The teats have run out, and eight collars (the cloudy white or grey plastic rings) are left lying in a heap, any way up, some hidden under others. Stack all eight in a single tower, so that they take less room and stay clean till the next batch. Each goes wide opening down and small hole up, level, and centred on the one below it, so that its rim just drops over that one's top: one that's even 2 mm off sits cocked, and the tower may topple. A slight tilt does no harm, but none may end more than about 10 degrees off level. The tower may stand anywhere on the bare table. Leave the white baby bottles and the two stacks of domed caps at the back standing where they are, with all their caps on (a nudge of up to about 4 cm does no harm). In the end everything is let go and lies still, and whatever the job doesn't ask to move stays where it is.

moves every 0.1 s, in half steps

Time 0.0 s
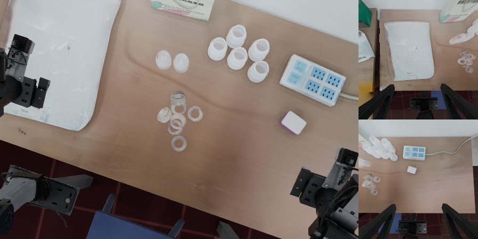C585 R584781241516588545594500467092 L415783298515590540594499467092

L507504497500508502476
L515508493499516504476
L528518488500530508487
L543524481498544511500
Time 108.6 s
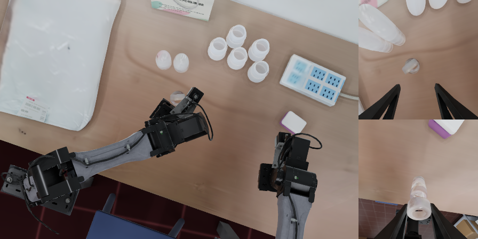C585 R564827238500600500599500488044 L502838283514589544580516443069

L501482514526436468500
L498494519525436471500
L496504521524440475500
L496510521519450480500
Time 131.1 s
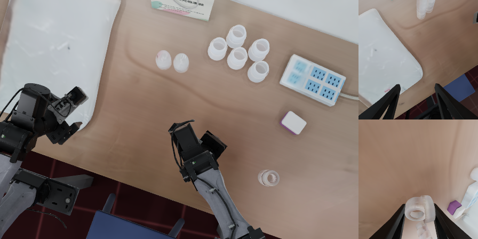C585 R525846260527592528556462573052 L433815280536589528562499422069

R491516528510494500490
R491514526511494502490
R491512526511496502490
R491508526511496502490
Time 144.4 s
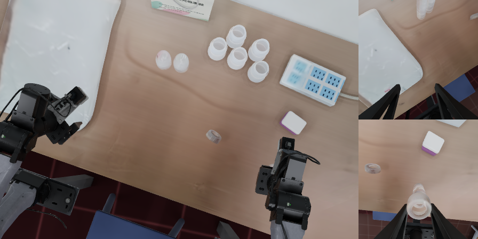C585 R564821241507597524598497482044 L433815280536589528562499422069

R497510472497486507490
R493510475497488507490
R489512476497490507490
R484512479497492507490
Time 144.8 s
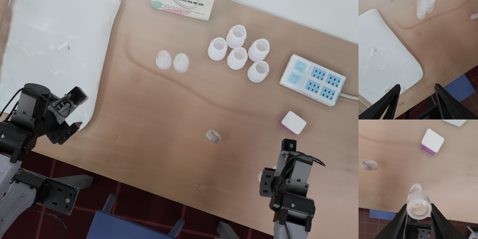C585 R566822240507597523599497486044 L433815280536589528562499422069

R482512479497494507490
R482508481497496507490
R482506483500496508490
R482506483500498508490
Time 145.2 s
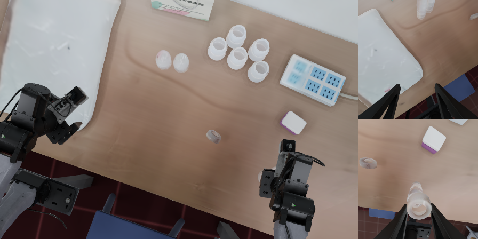C585 R566823239506597522599497487044 L433815280536589528562499422069

R482506483499498506490
R485504487
R490502492
R495502495
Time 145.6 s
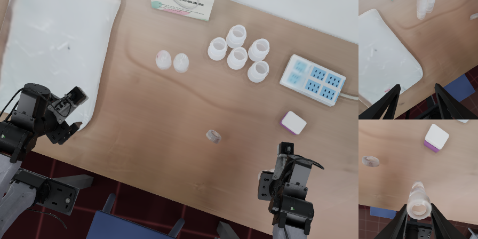C585 R565823238504597523599499488044 L433815280536589528562499422069

R497502496
hold
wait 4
L512504498502498498500
L524506495503498495500
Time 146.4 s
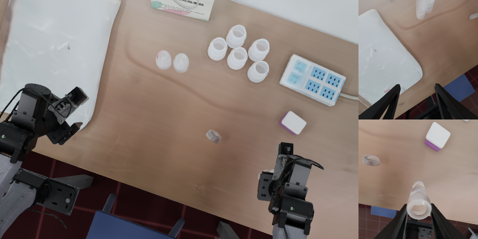C585 R564823237503597523599499488044 L434815279537589528562499421069

L547514489509494492500
L563526488510488490500
L573538486509482492500
L575536496510476490500
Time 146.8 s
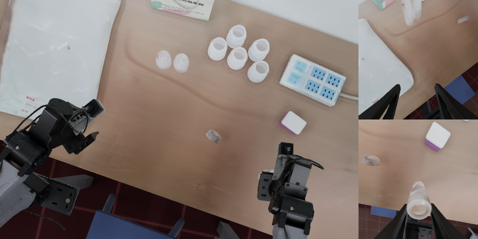C585 R564823237503597523599499488044 L446817273542586529558499419069

L559528509511472492500
L557528511512470489500
L563528512512470489500
L567534507511474492500
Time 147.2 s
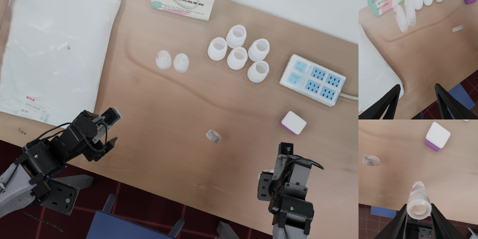C585 R564823237503597523599499488044 L456819270544583534561500421069

L571536509511474492500
L573534510513474491500
L577536507512474489500
L578536505514474489500
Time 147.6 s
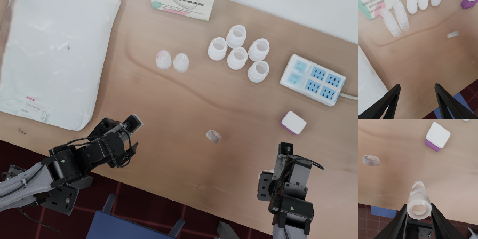C585 R564823237503597523599499488044 L470825267545581538564501424069

L578534505514474489500
L578532505514474487500
L554518514512476489500
L560510515513478485500
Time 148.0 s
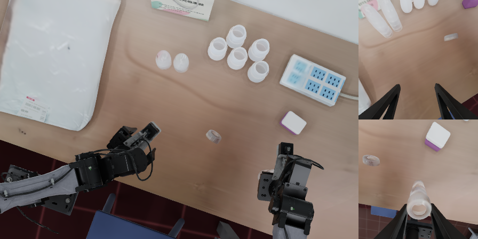C585 R564823237503597523599499488044 L480831264543580543568502427069

L572502513517478482500
L588508503517480482500
L594514502517480482500
L593514506517480482500
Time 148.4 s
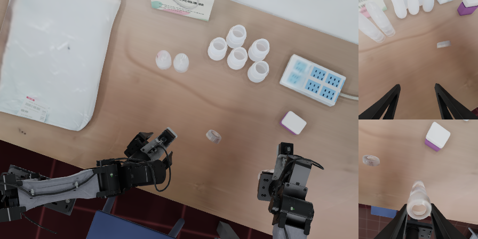C585 R564823237503597523599499488044 L492835261544576548571503429069

L589512509517478482500
L587514509517480482500
L585516510517480482500
L578520513517480482500
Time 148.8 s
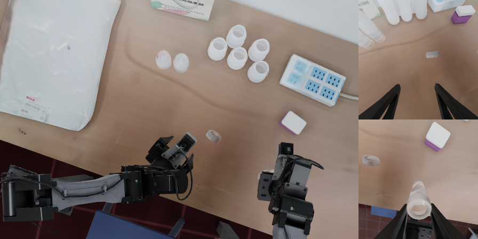C585 R564823237503597523599499487044 L506838259546571553574502432069

L568520515515480485500
L556516516516482487500
L546512516514482487500
L538512515512484489500
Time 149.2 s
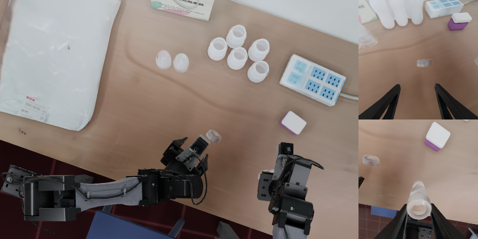C585 R564823237503597523599499487044 L515841259547567557576501435069

L529514515513486491500
L519512515511488494500
L515512513511488494500
L515512513509488494500
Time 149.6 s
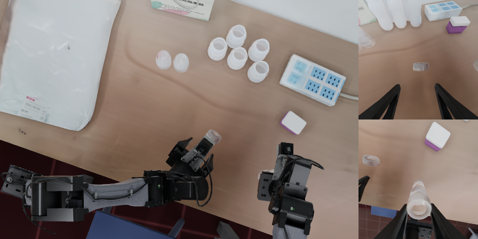C585 R564823237503597523599499487044 L519841259548565559577501437069

L519514513509488494500
L517516513509488496500
L515518513511488496500
L509516513509488496500
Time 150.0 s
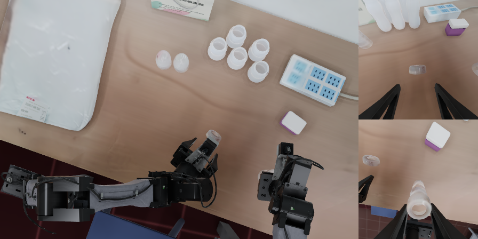C585 R564823237503597523599499487044 L521842259548564560578500438069

L504514511509490496500
L500510512508490498500
L501510514508490498500
L499510515508490498500
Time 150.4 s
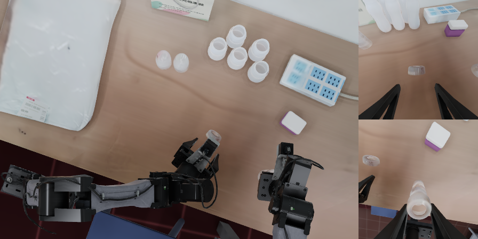C585 R564823237503597523599499487044 L522842259548563561579500438069

L496514513508492500500
L496514511506492501500
L497508507504494499500
L499502504
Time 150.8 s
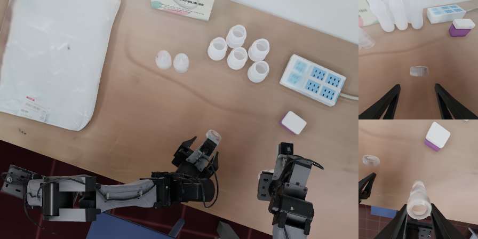C585 R564823237503597523599499487044 L522844260546561564581502441069

hold
hold
hold
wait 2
R500506498 L507508507500502500500
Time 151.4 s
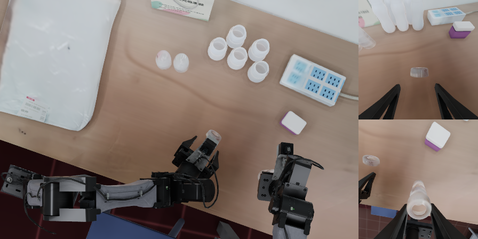C585 R564823237503597523599499487044 L522844260546560565581501442069

R499512496 L515514513
R499516494498500500490 L520520521502502500500
R499516496 L523518522
R500512502 L521512526504504499500
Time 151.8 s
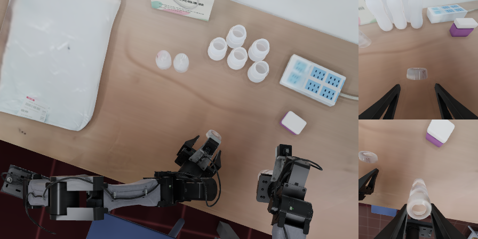C585 R564825236503598520599500487044 L524847261546560566581501442069

R501508504 L519504523
R502508508 L516502519
R504506509 L518502517
R504508511504500499490 L518504517
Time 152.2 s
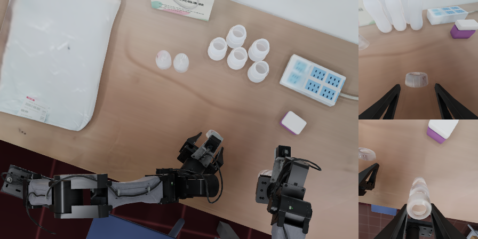C585 R563827235502598519599500488044 L525848263547558566581501442069

R505504513 L516506517
R505504513 L511508516
R505506513 L511508514
R505506513 L510504510
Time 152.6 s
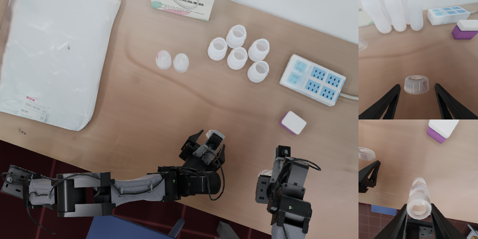C585 R563827235502598518599500488044 L527849265546558567582502442069

R505504513 L510502508
R505504513 L507502507500506500500
R505504513 L507502507498506500500
R504502511 L505504507498506502500
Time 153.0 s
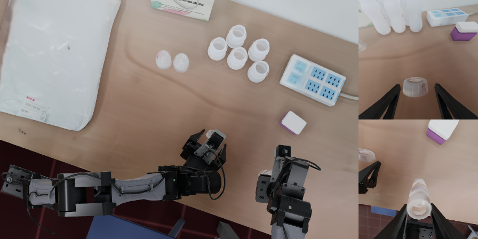C585 R564828235503598519599500488044 L528849265547557567581501442069

R503502507 L501506506
R503502506 L500504502
hold
hold
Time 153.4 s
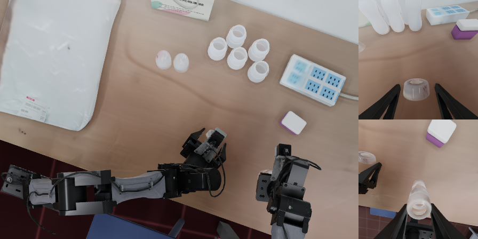C585 R564827236503598521599500487044 L528849266548558566580502440069

hold
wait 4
L498498502
R500500502 L496498503
L496498503
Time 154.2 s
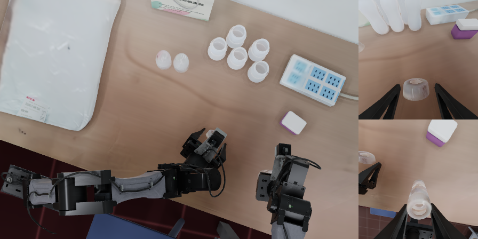C585 R564828236503598520599500487044 L528849266548559565580502440069

L496498503
L496498503
L496498503
L496498503
L496498503
L496498503
hold
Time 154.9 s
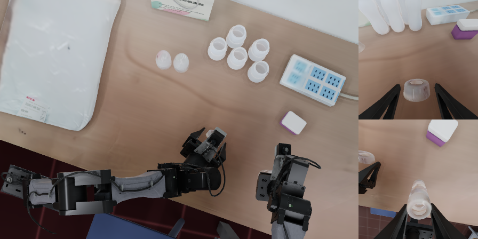C585 R564828236503598520599500487044 L528849267548558566580502440069

hold
hold
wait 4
L500496500
L500496500
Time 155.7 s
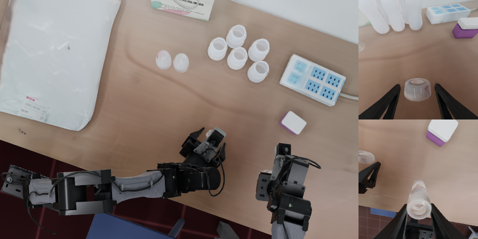C585 R564828236503598520599500487044 L527850267548559565580502440069

R500498500500500500517 L500496500500500498464
R500498502500500500517 L502496500500500498464
R500498500500500500512 L502494500500500498480
L502494500500500498490
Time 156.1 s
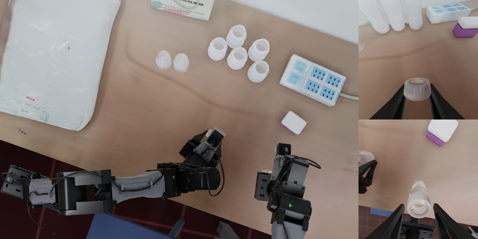C585 R564828236503598520599500487058 L527850266548559565580502440044

L502494500502500498490
L502494500502500498490
R500488500 L499486496
R500480500 L495480495
R491460498500500508500 L487458484500506502490
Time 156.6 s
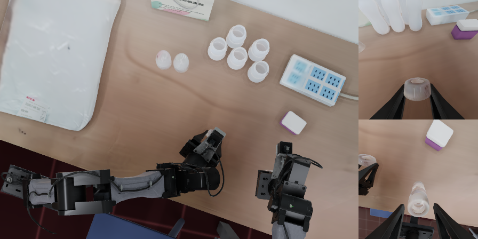C585 R564825238504597523599499487058 L527848266549558565580501440044

R482446493499500516500 L479442476499512506490
R463438487498500533500 L467428468498526513490
R446438482497500547500 L462428461496536519490
R429454479495498558500 L457442459495544525490
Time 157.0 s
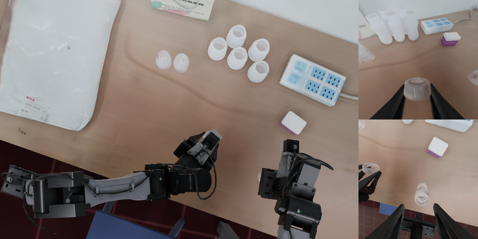C585 R562814241493596528598511486058 L524834263556558560573500432044

R417466480496496564500 L459458459496548529490
R406474479497496566500 L456474462496552531490
R401472485499498567500 L452482464494552534490
R398466489501498569513 L450478465494552534490
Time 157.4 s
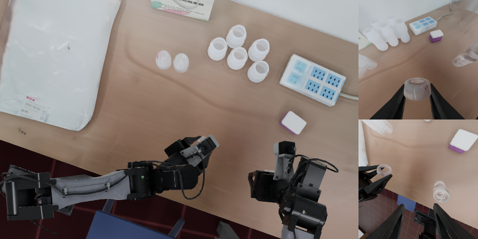C585 R552810240468590529592536489061 L519824259563563545556504417044

R396460492503500569513 L452470461494554532490
R393458492503500569507 L451462457494554532490
R392458490503502569500 L452454454494554530490
R388458489504500571500 L457444455493554526490
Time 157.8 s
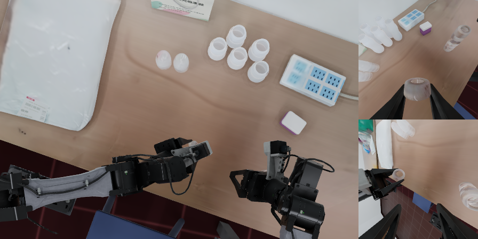C585 R541805241448579532581558489071 L512818256563571532538508408044

R390458489504502571500 L457438455492556524490
R393454496506502570500 L455440456492556524490
R398452499507502570500 L452444452491556526490
R401450503509502569500 L450448451491556526490
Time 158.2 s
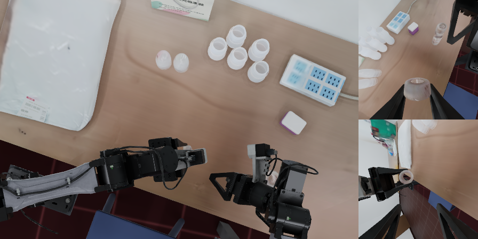C585 R525800240426558534558581489071 L507805252563577514511508401044

R403448507509502569500 L448448451491556526490
R404448510511500569500 L446452453491556526490
R407444516511500567500 L448456453489554527490
R436450515510498551500 L459480459488542525490
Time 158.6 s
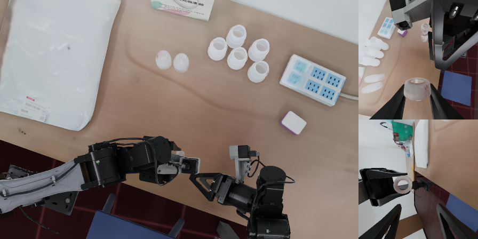C585 R511797240414534537533594489071 L501793249560580500488509401044

R444446517513500548500 L466498462487540527490
R450448516515500546500 L469514465487538529490
R444460505514496542500 L473512468487536529490
R462458503514498532500 L478510472488526523490
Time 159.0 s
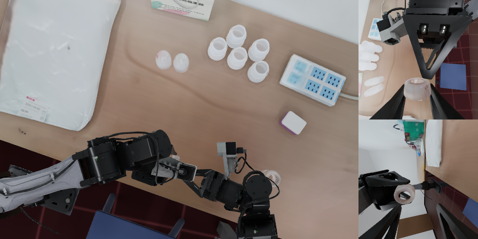C585 R503794242409516537514599490071 L498790247553584490473506404044

R473458509515502526500 L481510473487524519490
R478470510512504522500 L483514477487520519490
R475486507510502518500 L488512480487518517490
R479492506507502515500 L490510482489516516490
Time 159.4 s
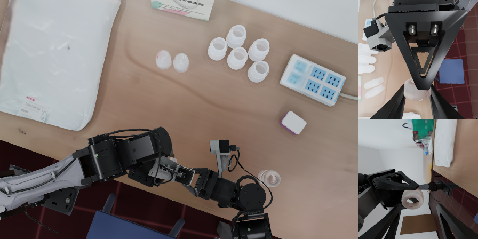C585 R499790243407506537504600494071 L496789246549586486465505406044

R489492504508504511500 L492512481489512514490
R489494504508504509500 L493514483488510512490
R486500503507504505500 L495516483488506512490
R486506503 L497516484488506512490
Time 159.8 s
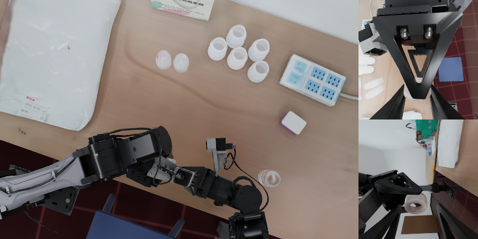C585 R497788245407503538501600496071 L495789245548586485462504407044

R490508502 L499516486488504511490
R493506503 L499516486488504511490
R494506501 L500514488489504508490
R496504499 L498508492493502505490
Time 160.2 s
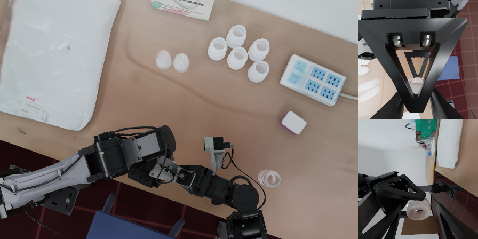C585 R496789245408503538501600495071 L496791244544588480461499408044

L499500494
L498498498
R497502496
R497502496
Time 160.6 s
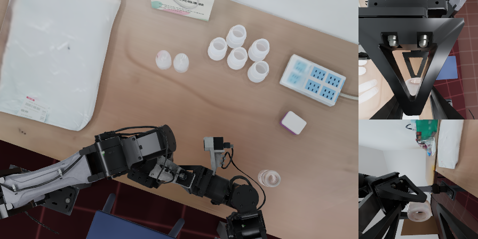C585 R496789245408502539501600496071 L495790243543588479461497408044

R499504496
R500504498
hold
hold
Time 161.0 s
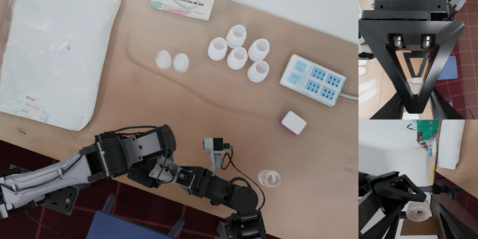C585 R495789245408501539500600497071 L495790243543588479461497408044

hold
hold
hold
R500502498498498500461
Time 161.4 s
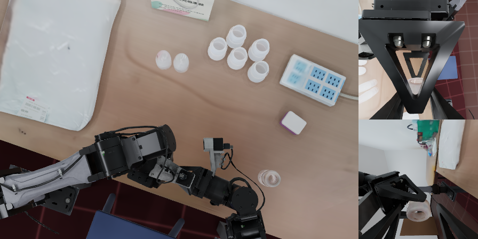C585 R495789245408501539500600498062 L495790243543588479461497408044

R500502498498498500461
R500502500498500500479
R500502500498500500490
R500502500498500500490
R500502498498498500490
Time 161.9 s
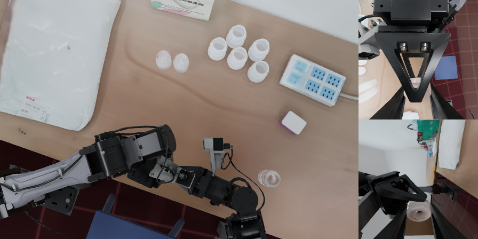C585 R495789245408501539500600498044 L495791243543588479461497408044

L500500500502500500527
L500500500502500500527
R506502499 L496500503502500500519
R509502496 L493500503
